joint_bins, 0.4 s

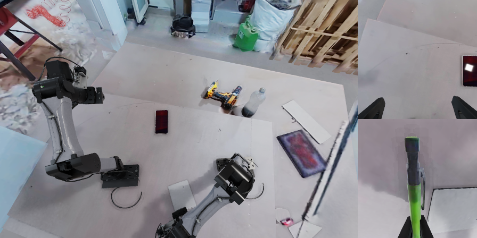R joints 129 120 88 -60 6 21, -231 -8 36, 10 2 -99, 94 32 10, 11. L joints 13 77 100 -84 6 11, 278 361 327, 49 2 -87, 1 -100 -2, 92. Camera -158 -10 910, 46 -1 -89, -7 -100 -2

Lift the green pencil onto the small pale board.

130 127 118 137 128 129 0 128 128 128 128 128 128 255
